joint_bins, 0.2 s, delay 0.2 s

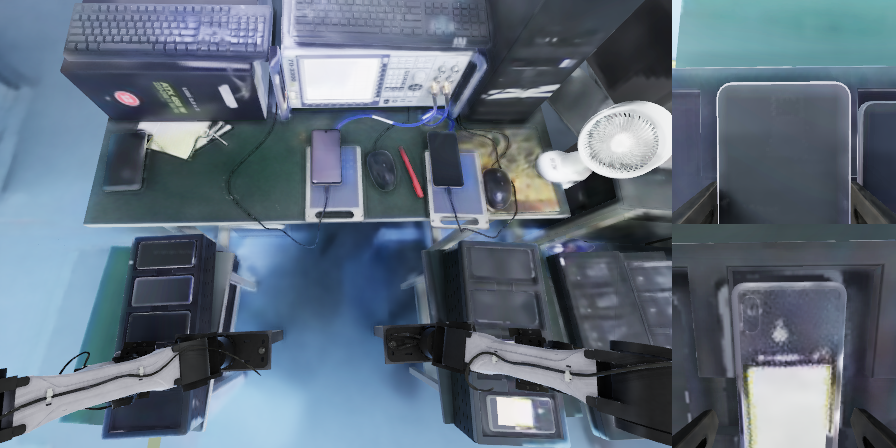R joints -104 113 28 11 -3 -9, -51 -494 166, -1 -27 -96, -100 8 -2, 91. L joints 100 125 19 40 4 9, -39 487 139, -1 41 -91, 100 0 -1, 80. Camera 58 -6 997, 30 -3 -95, -4 -100 2

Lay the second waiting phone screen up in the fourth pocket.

128 128 128 129 128 128 255 128 128 128 128 128 129 188
